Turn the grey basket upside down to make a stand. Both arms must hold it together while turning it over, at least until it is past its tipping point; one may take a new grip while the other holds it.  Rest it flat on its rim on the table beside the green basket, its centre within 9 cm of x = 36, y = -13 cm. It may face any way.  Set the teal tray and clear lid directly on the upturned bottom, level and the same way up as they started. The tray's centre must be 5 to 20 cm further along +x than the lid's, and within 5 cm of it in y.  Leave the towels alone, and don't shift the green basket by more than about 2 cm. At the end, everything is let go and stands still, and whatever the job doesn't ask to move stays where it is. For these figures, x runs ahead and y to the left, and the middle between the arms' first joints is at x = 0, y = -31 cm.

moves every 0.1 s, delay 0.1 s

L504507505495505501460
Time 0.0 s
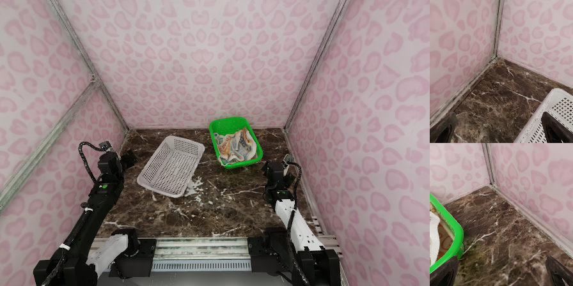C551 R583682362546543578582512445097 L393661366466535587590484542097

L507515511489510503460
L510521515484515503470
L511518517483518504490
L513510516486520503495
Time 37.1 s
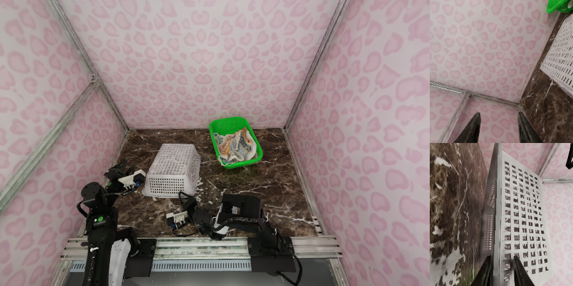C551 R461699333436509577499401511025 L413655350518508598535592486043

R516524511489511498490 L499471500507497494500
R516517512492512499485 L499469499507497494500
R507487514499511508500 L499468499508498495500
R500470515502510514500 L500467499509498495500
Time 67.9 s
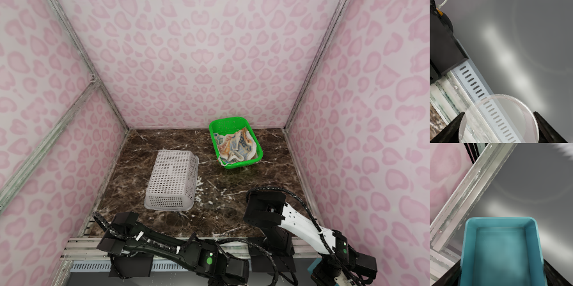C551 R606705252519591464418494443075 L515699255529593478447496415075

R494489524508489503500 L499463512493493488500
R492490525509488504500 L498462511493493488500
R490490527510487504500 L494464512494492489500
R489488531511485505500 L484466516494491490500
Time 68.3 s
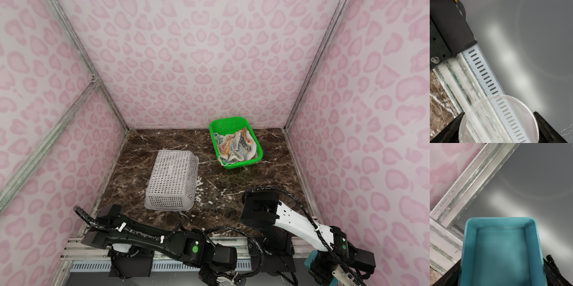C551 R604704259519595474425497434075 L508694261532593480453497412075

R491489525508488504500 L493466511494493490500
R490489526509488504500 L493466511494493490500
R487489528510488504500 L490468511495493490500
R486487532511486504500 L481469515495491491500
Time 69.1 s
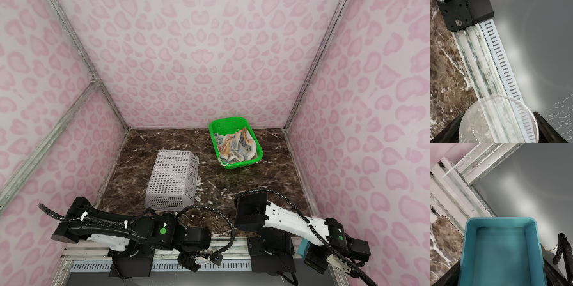C551 R599700273517598492443503418075 L491685273537592485466498406075

R491488525507488502500 L488473511495492492500
R492489526507487501500 L491474515496489492500
R493490528506485500500 L492477521496486492500
R494490530506484500500 L491478525496484492500
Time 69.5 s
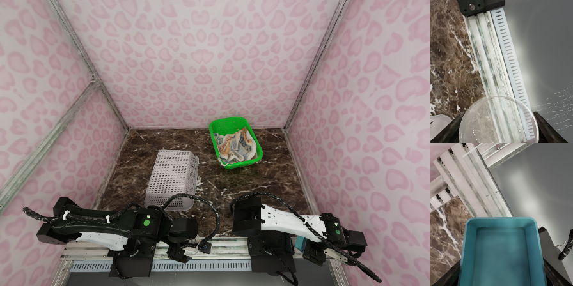C551 R598698280518598500455508411075 L482682280538592489476498403075

R494489534507482499500 L494478530497481491500
R494489536507481498500 L499480534497479491500
R494489529506485498500 L505484526497483491500
R492489529507485498500 L507485529497482491500
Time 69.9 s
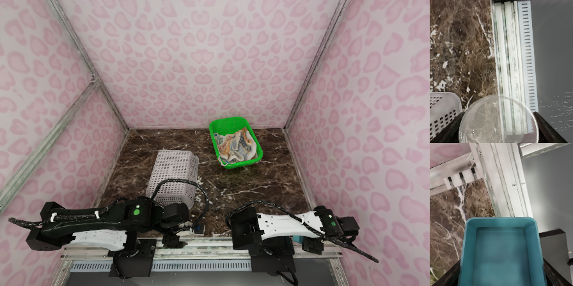C551 R597697290519598509477513403075 L477680291539592498497499400075

R490489531507484498500 L507484532498481490500
R490489527507487499500 L509483528498484490500
R487489529507485499500 L507482529499483489500
R485489529508485500500 L505482532499482489500
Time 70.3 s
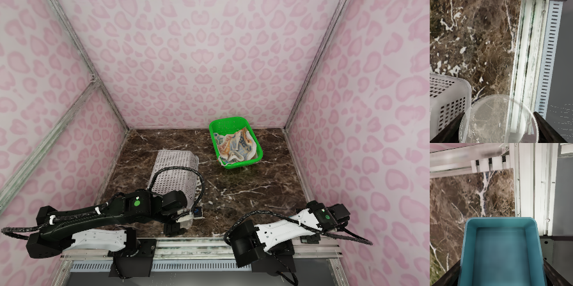C551 R595696297518597516493517402075 L474680300538592505514499401075

R486489526507486500500 L506482529499484489500
R484488526508486500500 L504482531500482489500
R481487527508484500500 L502482533501481488500
R483488524507486500500 L504481530502484488500
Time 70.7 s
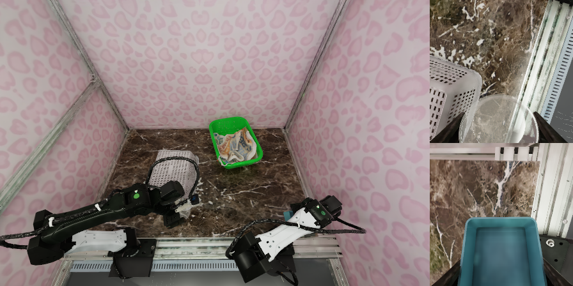C551 R590695305514596524513522403075 L470680310536593511533499405075

R480487524508486501500 L501481532502483488500
R477487524508485501500 L500482535503481488500
R479487521508487500500 L502482532503483489500
R477486520509486501500 L501482534504483489500
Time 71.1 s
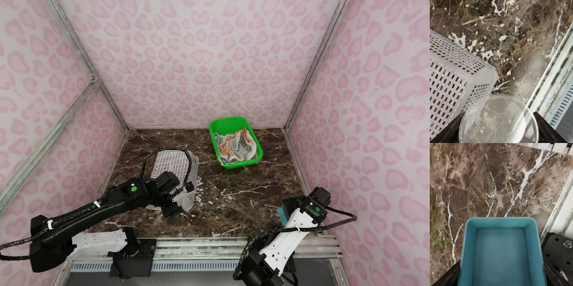C551 R583694312508595530531526409075 L464680320533593519550500414075

R475486520509485502500 L499482537504482488500
R478487518508486502500 L501481535504483488500
R474486518508485503500 L500481538505483489500
R473485518509485503500 L500481541506482489500
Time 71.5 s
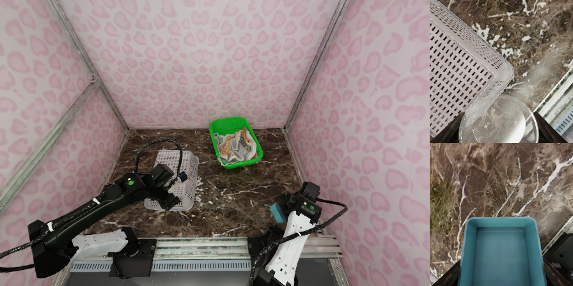C551 R577693315502594535544531416075 L458680327529593524564500423075

R475485516509486503500 L501481540506483489500
R474484518510486503500 L499479543508482488500
R474483519511486503500 L499478543509483488500
R473483519511486503500 L499478544510483488500
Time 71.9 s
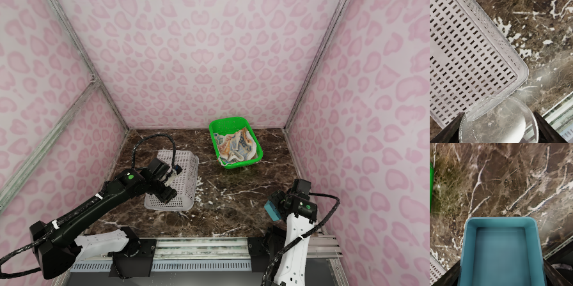C551 R568692319493592539558536427075 L451682335523593528577500437075

R478483519511490503500 L501482540510486489500
R483484518511493503500 L504484536510489489500
R486484518510495503500 L505486533510490489500
R487485516509496503500 L506488529509492490500
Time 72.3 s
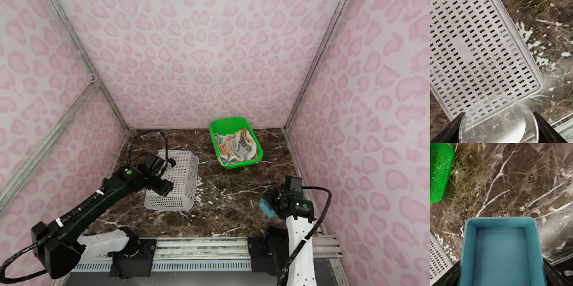C551 R563690323487589544565541436075 L446682341520592533585500447075

R488486514508496503500 L507490526509493491500
R490487512508496503500 L508490525508494491500
R491488511507497503500 L509489525509494491500
R491489511507496503500 L509489525509495491500
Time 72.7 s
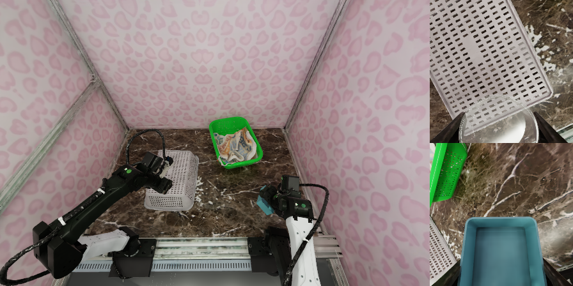C551 R561689325485587547567544440075 L444684343518592534588501452075

R490489510506496503500 L508489524509495491500
R490490509506496503500 L509488524508495491500
R492491508505497502500 L511487522508496491500
R494492506504498502500 L513486521508498491500
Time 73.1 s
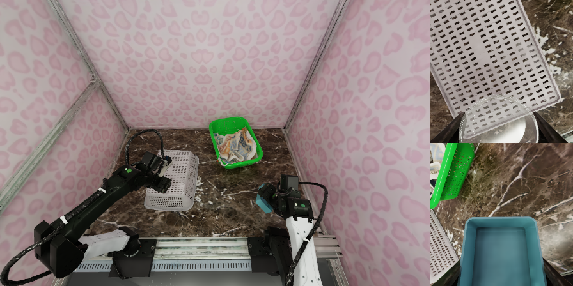C551 R559688327483585549568546444075 L442686345517592535589500455075

R495492505503499502500 L513484519509498491500
R495493504503499502500 L513484519509498491500
R496493504503499502500 L513485518508499492500
R496493504503499502500 L514484518508499491500
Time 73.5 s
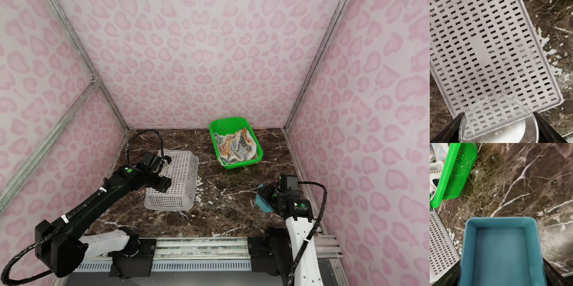C551 R559688327482585550568547444075 L442686345517592535590500455075

R497494503 L513484517508499492500
R498494503 L511486515507499493500
R499495502 L509488511506500495500
R500496502 L507490508504500496500
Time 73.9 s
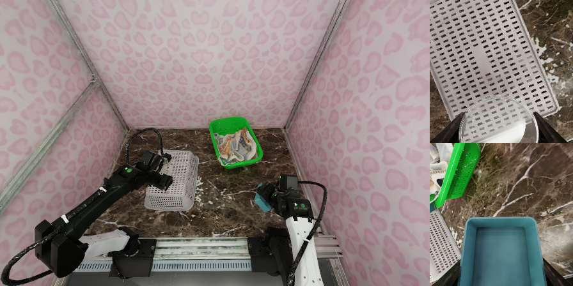C551 R558686328480584551568549445075 L444684348521589540590498457075

L504492505503500498500
L502494503
L501498500
hold
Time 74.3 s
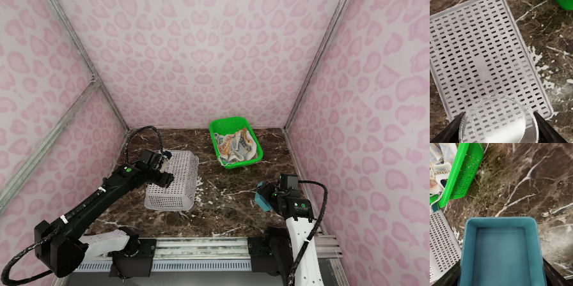C551 R558686328480583551568550446075 L445682350523588543590497457075

L500511499
L500518499
L499525498
L498529496
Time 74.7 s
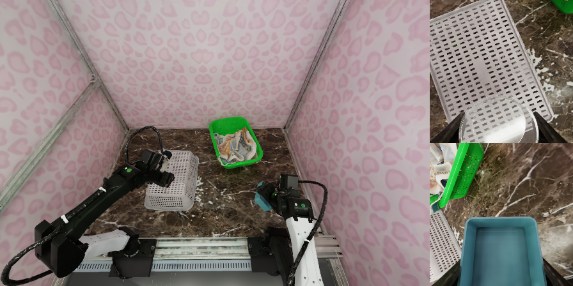C551 R558686328480583551568550446075 L445684351523587544590497457075

L498525496
L499521497
L499519497
L498517496
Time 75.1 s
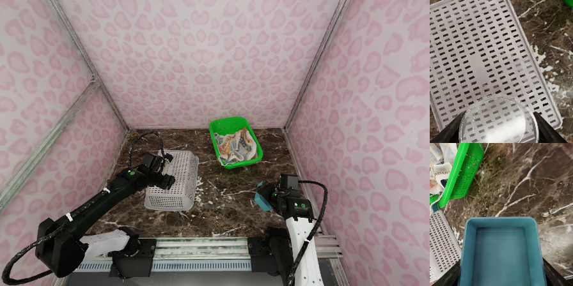C551 R558686328480583551568550446075 L445689351523587544590497457075

L498517496
L498518496
L498520495497501502500
L498519495497501502500
